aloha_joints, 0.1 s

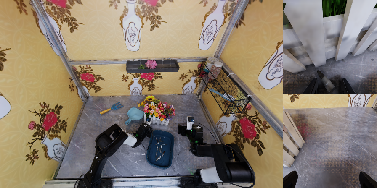R joints -1 84 14 43 -2 2, 350 -307 83, 90 1 -43, 0 -100 -3, 93. L joints -47 125 56 36 -14 -10, 385 -41 13, 74 -42 -53, -48 -88 1, 36. Camera -104 13 892, 70 0 -71, -2 -100 -2
[-0.815, 2.189, 0.983, 0.629, -0.250, -0.174, 0.39, -0.011, 1.461, 0.249, 0.755, -0.030, 0.033, 1.00]

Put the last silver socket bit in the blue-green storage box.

[-0.814, 2.194, 0.990, 0.620, -0.257, -0.180, 0.38, -0.011, 1.461, 0.249, 0.755, -0.030, 0.033, 1.00]
